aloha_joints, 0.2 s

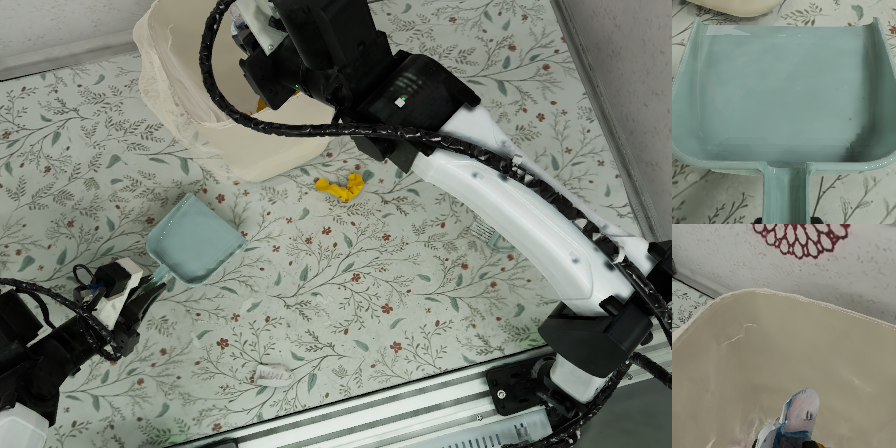R joints 32 121 120 -29 -2 0, 510 31 301, 74 50 -46, 56 -83 0, 11. L joints 18 79 36 -23 48 59, 290 265 89, 48 -63 -61, -80 -60 -1, 16. Camera 180 12 741, 20 -6 -98, -24 -97 1
[0.307, 1.382, 0.625, -0.400, 0.833, 1.033, 0.17, 0.553, 2.103, 2.097, -0.506, -0.030, 0.003, 0.12]

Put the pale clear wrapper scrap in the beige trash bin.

[0.298, 1.526, 0.519, -0.170, 0.811, 1.020, 0.00, 0.550, 2.162, 2.171, -0.430, -0.021, 0.019, 0.09]
